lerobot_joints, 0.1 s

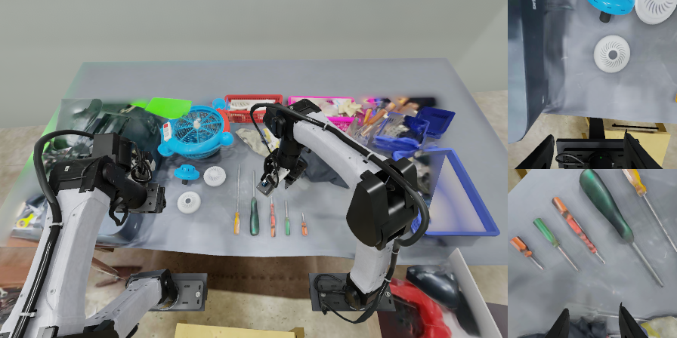R joints 29 114 100 -83 -10 -114, 294 -63 130, -18 11 -98, 60 80 -2, 41. L joints 7 67 65 -78 1 8, 206 284 183, 18 1 -98, 0 -100 -1, 60. Camera -7 10 747, 49 1 -87, 0 -100 -1
{"right_j1.pos": 29.0, "right_j2.pos": 113.9, "right_j3.pos": 100.1, "right_j4.pos": -82.7, "right_j5.pos": -10.3, "right_j6.pos": -114.1, "right_grip.pos": 45, "left_j1.pos": 7.3, "left_j2.pos": 67.2, "left_j3.pos": 65.0, "left_j4.pos": -77.8, "left_j5.pos": 1.5, "left_j6.pos": 7.7, "left_grip.pos": 66}

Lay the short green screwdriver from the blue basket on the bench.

{"done": true}
